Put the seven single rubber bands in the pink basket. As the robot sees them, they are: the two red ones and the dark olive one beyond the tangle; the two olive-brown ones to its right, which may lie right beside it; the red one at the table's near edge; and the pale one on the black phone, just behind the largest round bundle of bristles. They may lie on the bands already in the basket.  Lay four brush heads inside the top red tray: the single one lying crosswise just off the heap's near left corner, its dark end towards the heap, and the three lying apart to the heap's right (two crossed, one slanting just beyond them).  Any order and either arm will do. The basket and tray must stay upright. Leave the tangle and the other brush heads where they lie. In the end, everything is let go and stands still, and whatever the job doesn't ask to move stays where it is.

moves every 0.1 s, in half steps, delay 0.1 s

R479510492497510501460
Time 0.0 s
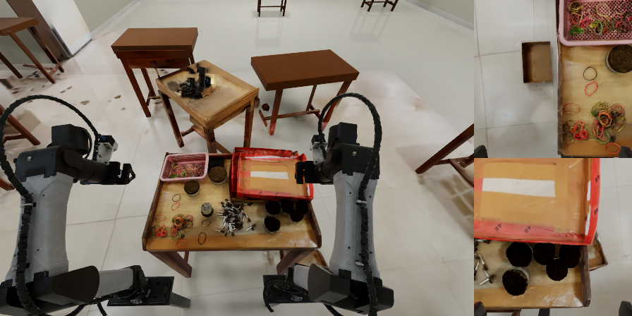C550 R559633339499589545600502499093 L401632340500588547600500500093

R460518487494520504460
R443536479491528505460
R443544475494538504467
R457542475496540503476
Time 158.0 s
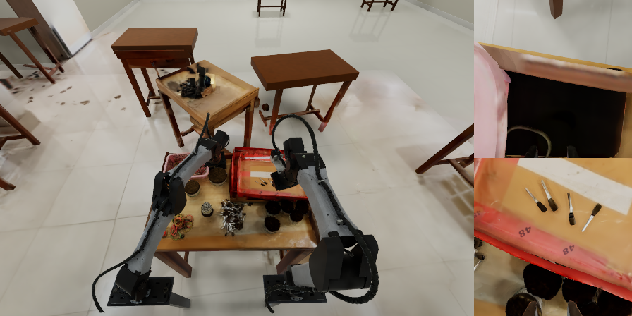C550 R539662351488593533595501532022 L469697405491591541598501518022

L493552492493498505500
L494552490490498506500
L494548490491498505500
L493540492493498505500
L493538492493498505500
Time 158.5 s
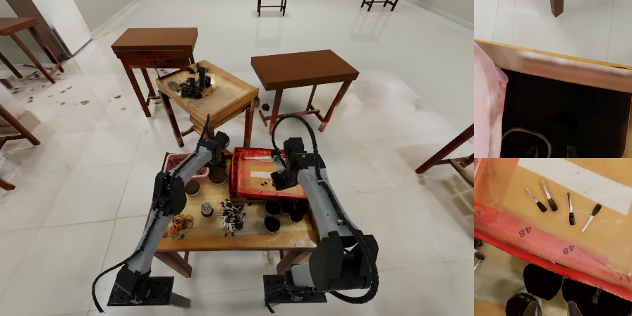C550 R539662351488593533595501532022 L469699405491591540598502518022

L495532493494498504500
L494522495
L495518491
L497514492
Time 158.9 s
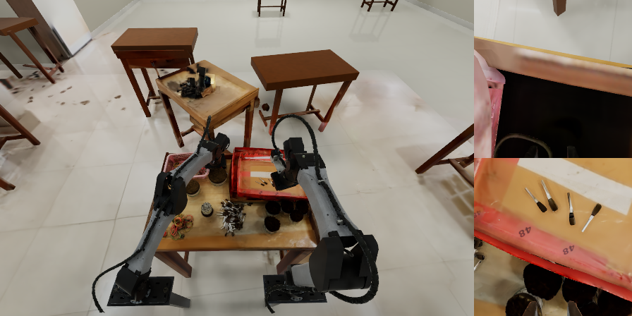C550 R539662351488593533595501532022 L469701405490591540598503519022

L497514492
L497510492
L497510492
L499510493
L499508493
L498508495
L498508495
L498506495
L501506494
L500506496
L498506495
L498506495
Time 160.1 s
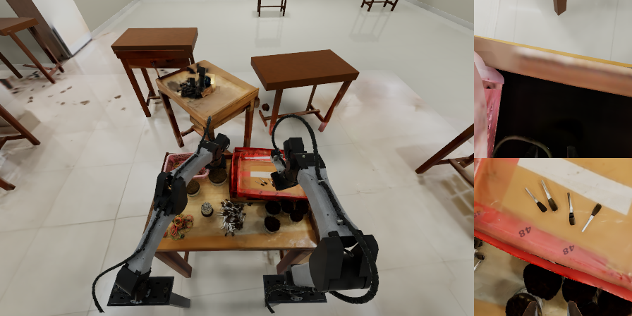C550 R539662351488593533595501532022 L469702405489591539598503519022

L498506495
L498506495
L498506495
L501506494496500503500
L500508496
L498506495498500504495
L495506496498498504495
L495508496498498504492
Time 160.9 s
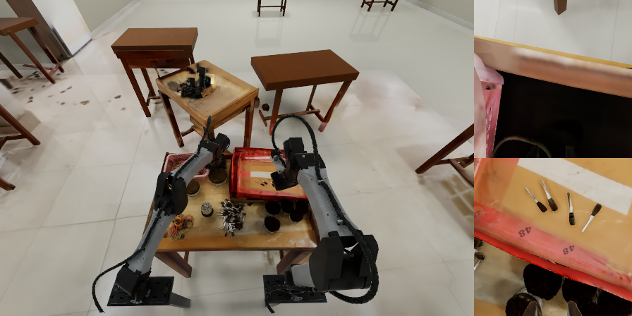C550 R539662351488593533595501532022 L469702405489591539598503519019

L495508496498498504492
L495506496498498504493
L495506496498498504495
L497506496498500504495
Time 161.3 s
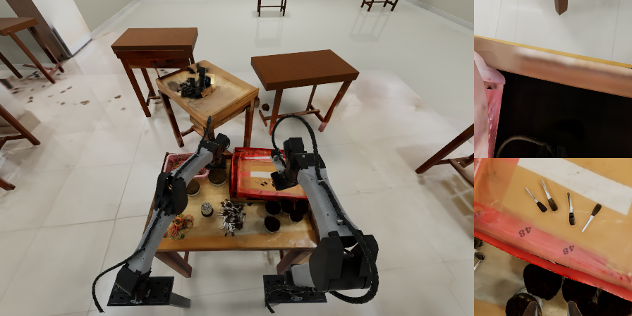C550 R539662351488593533595501532022 L469702405489591539598504520007

L497506496499500502495
L496506498
L496506498
L499506497
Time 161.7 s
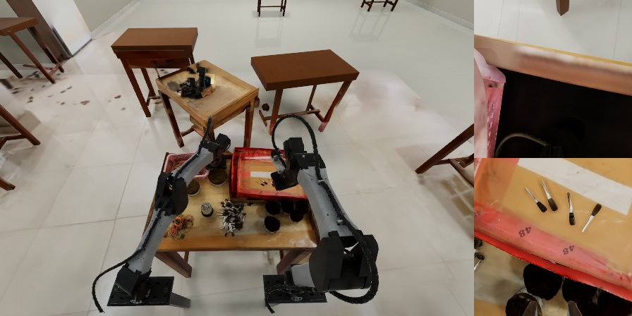C550 R539662351488593533595501532022 L469702405488591539598505520004

L499506497
L499508497497500501506
L499506497
L502506496
L499506497
L499506497
